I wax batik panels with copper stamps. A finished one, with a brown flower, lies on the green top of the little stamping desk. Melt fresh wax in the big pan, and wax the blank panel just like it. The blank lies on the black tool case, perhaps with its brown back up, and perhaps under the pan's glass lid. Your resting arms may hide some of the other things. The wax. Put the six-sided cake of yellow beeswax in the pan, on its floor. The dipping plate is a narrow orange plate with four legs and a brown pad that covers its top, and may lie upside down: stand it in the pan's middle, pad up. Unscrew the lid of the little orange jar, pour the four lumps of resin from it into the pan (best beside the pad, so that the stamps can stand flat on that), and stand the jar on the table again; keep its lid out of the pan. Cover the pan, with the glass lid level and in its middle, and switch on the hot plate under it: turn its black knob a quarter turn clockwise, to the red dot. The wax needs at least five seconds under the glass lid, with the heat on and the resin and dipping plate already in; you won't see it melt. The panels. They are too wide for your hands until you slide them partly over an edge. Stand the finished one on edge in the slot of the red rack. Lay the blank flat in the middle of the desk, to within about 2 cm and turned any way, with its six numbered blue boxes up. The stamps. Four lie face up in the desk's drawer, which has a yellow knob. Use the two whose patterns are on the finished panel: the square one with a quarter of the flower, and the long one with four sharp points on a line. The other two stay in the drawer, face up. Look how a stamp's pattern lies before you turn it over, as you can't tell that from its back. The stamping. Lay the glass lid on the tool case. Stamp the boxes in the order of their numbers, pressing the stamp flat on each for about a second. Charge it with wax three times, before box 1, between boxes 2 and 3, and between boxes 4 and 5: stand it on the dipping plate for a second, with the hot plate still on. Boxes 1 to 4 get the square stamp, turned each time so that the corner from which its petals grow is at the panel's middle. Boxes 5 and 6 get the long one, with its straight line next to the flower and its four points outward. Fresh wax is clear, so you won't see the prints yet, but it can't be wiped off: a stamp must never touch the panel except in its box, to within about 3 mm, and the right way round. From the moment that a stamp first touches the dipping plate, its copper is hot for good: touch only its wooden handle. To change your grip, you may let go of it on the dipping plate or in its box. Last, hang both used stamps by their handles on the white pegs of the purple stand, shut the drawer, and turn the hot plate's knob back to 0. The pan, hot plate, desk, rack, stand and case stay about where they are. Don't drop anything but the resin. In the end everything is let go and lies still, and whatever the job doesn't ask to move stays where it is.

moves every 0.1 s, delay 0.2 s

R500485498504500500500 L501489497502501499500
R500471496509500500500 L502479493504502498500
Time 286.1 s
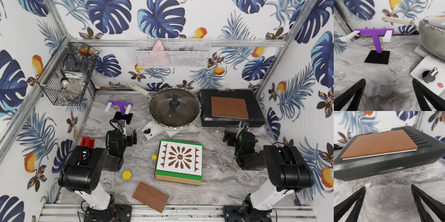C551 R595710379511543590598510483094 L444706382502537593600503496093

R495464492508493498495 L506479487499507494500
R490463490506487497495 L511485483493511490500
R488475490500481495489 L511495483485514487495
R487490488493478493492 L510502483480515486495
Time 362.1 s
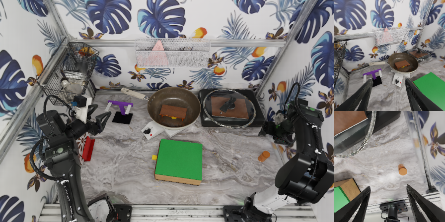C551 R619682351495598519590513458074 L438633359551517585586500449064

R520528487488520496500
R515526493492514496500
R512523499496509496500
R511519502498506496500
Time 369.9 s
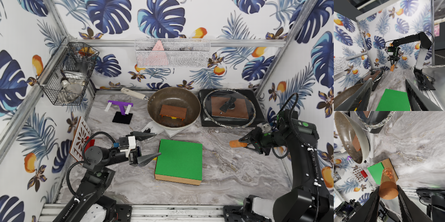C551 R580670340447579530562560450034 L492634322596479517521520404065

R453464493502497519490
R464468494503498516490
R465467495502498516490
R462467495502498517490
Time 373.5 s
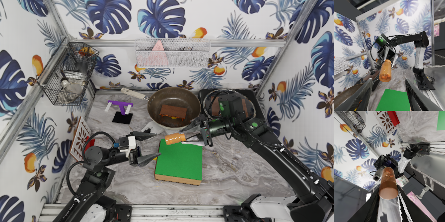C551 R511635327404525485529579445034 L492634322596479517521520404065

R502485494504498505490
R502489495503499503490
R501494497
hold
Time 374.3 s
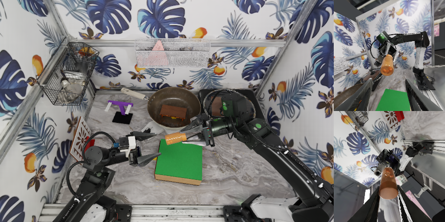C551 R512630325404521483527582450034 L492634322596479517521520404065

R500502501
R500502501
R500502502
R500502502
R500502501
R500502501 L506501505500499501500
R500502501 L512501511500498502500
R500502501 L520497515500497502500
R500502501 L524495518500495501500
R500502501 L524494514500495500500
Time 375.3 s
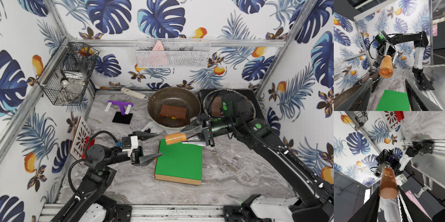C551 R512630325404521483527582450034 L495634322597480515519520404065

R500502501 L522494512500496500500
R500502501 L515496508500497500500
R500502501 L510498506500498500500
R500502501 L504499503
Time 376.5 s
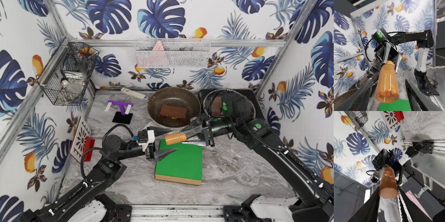C551 R512630325404521483527582449034 L506633325597481514518519403055

L500500501500500500467
L500500501500500500467
L500500500500500500467
R500501501521495504490
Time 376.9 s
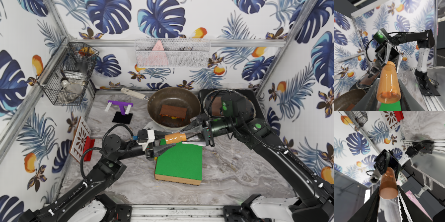C551 R512630325404521483527582449034 L506632325597481515519519404034

R500501501542491508490
R499500500559487512490
R499500500569485514490
R499500500573484515490
R499499500576484515490
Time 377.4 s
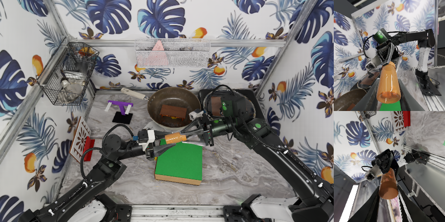C551 R512630325404522483525595483034 L506633325597481515519520404034

R499499500576484516490
R499499499577483516490
R499499499577483516490
R500499499578483516490
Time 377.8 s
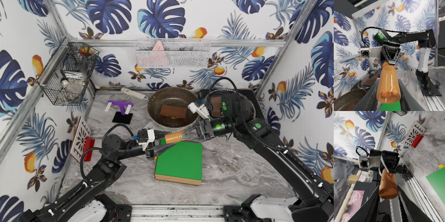C551 R512631325404522484510585552034 L506632326597481516520520404034

R500499498578483516490
R499499497578482516490 L501502499
R497499495557486511490 L501502498
R496500495536490507490 L501502499
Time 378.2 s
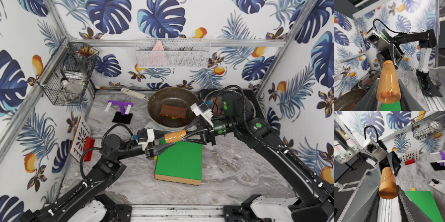C551 R512631326403521485492529595034 L505632326597480516520520404034

R496500495518494504490 L497504495499503501490
R496500495509496502490 L492505492499504501490
R496500495505496502490 L483506491499504501490
R497500496503497501490 L477508489500504501490
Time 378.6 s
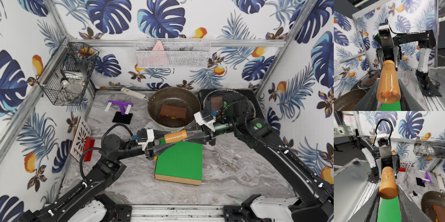C551 R512631326403521485483492598034 L505632325597480515519519404034

R505511501497504495490 L478506502502501499490
R512522503492510490490 L483504515505500497490
R517528502489513487490 L491508528504499497490
R521529500489514487490 L496516536500499498490
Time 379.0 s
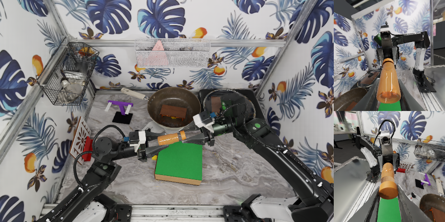C551 R512632326404522485482488598034 L499632324597480513517521404034

R524525500489514488490 L497518537499499499490
R519518500491512491490 L496511524
R519519499490512491490 L495505522502498498490
R520521499489512490490 L496504526503498498490
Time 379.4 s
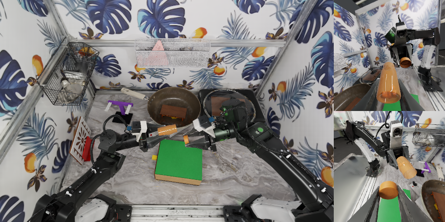C551 R516640326405532493492496600034 L499639338597481516519515403034

R523524499488514489490 L497509537500497498490
R519518499490511491490 L496505530501497498490
R520520498490511491490 L496503528502497498490
R521522499490512490490 L496501530502497498490
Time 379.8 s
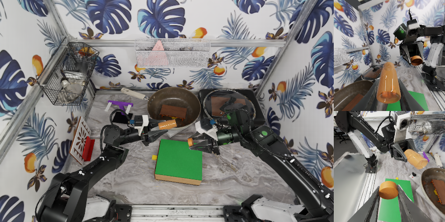C551 R521646326408540500501503600034 L499644347597482518520511403034

R524526499489514489490 L496506539501496498490
R520519498490512492490 L495506531500496499490
R521519498490512492490 L495507530500496499490
R522521498490513491490 L495506532500496499490
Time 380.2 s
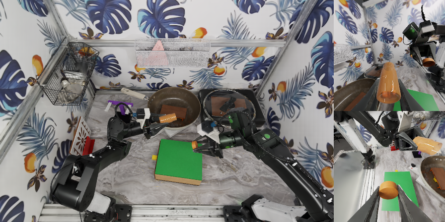C551 R525652326413548506511508599034 L500648358596482520522508403034

R524525498489514490490 L496510541499496499490
R520519497490511492490 L495510532498497499490
R521520498490512492490 L495511531498497499490
R522522498490513491490 L495512532498497500490
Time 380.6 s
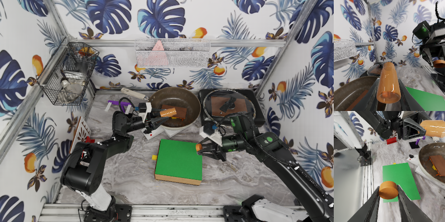C551 R530658327418556511522513597034 L501652368596482523524505403034

R525526498489515489490 L496516540497497501490
R520519497491512492490 L495514530497497501490
R521520498490513492490 L495521525496498504490
R523523498490514491490 L496529523495499508490
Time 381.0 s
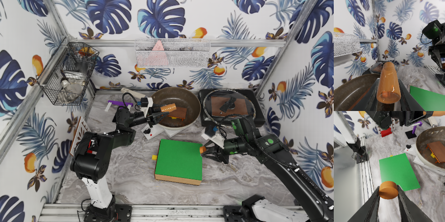C551 R536664327424563515532516593034 L501656378595483524525502403034

R525525498489515490490 L496534526495499510490
R527528497489517488490 L494544522493499515490
R529530498488518487490 L494551515492500519490
R526527497489516489490 L493546510493500518490
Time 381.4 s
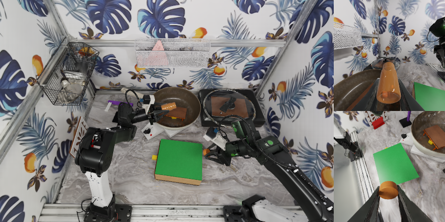C551 R541671328432571518543519588034 L501662385596490525525499403034

R528529499489518488490 L493546505493500520490
R530533499488520487490 L491547502492500523490
R532537500487522485490 L491543500492499526490
R533539500487524484490 L490537498493499528490
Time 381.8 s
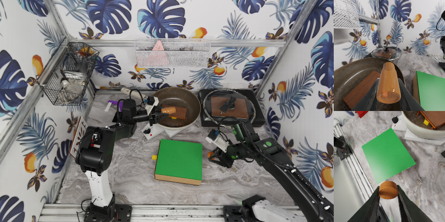C551 R547679328444580520557520580034 L501675388597509525525495403034

R531539501487524484490 L491532496493499529490
R531539501487525483490 L492528493493500530490
R528537502488525483490 L494526492492501530490
R527536503489525484490 L496526490491501530490
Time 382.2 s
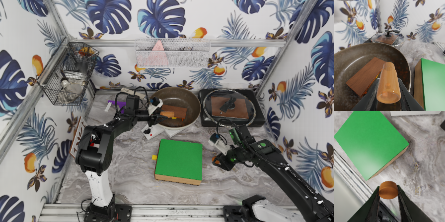C551 R555691328461590519573518566034 L500684390591533525528495404034

R524535502489526484490 L495528490489501530490
R521534501489525484490 L493532490487500531490
R517533500490524484490 L492532490487500532490
R515532499490524484490 L492529489487500532490
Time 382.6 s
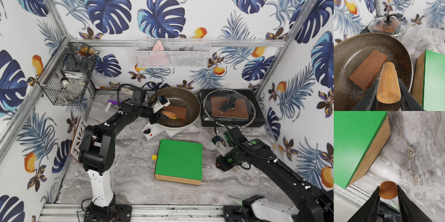C551 R562703328480597513588512547034 L502685390579556523528499404034

R510531500493519487490 L492526489487500531490
R506529501495514491490 L491525488487501530490
R504520501498509495490 L488523488489500524490
R503516501500507497490 L491518490492501516490
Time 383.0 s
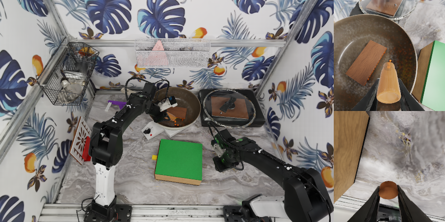C551 R565713328495600504595503531034 L504689391561577518529500404034

R502514501501505498490 L494512493495502509490
R503516499500504498490 L500506500498502505490
R503515498499504498490 L503504502500503503490
R503510498499504498490 L502505500499503502490
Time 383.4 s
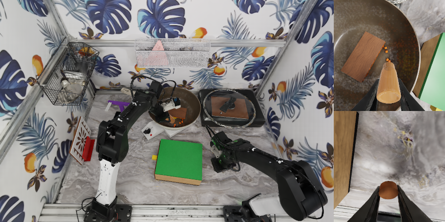C551 R564719330497600505596502528034 L503691390550585515529500404034

R504507496498504498490 L500507497498502502490
R506506493497504498490 L497508497498502502490
R508507489496503497490 L497508497498502502490
R508507487495503496490 L497508497498502502490
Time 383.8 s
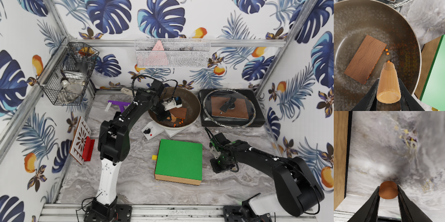C551 R564722330497600505596502527034 L505690391550585516528501404034

R508506488495503497490 L497508497498502502490
R507504491496503497490 L497507497498502502490
R506503492496503497490 L498505498
R506502493497503497490 L498502499
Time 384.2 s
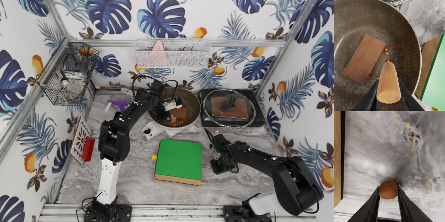C551 R565723329498600503596501527034 L505692391549586514527500404034

R506502493497503497490
R506501493497503498490 L500498501
R505501493497503498490 L500498501
R505501494498503498490
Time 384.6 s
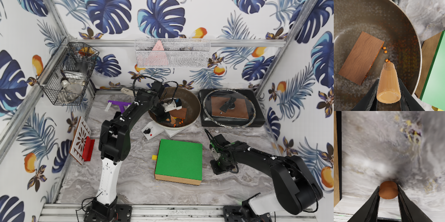C551 R565724329498600502596501527034 L504693390548587512526499403034

R504501495498502498490
R503500497
hold
hold
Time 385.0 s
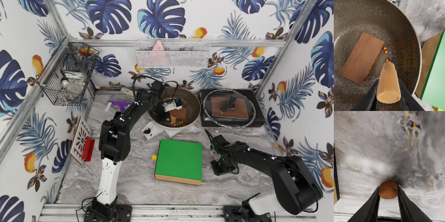C551 R566724327500600500597500525034 L504693390548587513526500403034

hold
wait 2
R499499501501500501527 L501486502504500498490
R499499501501500501527 L502471504509500496490
R499499501501500501524 L503462502515501492490
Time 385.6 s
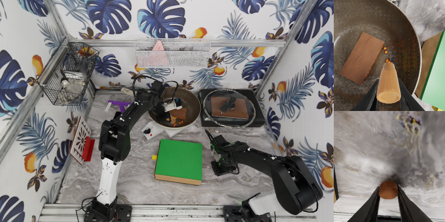C551 R566724327501600500597499524035 L504693390548587513526500403034

L503454501522502488490
L504451496526503485490
L508450497529504483490
R498492502506500503500 L511453497530505482490
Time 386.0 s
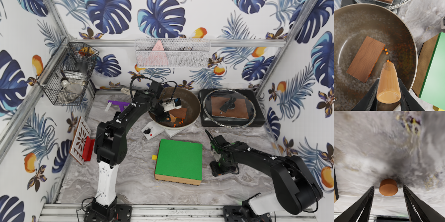C551 R566724327501600500597499524059 L504688389552583520526507404034

R498485504511500505500 L513454496531505481490
R496473502513499510500 L513454493531505481490
R494466500513499514500 L514452492532505481490
R492465499508499515500 L514443493531505482490
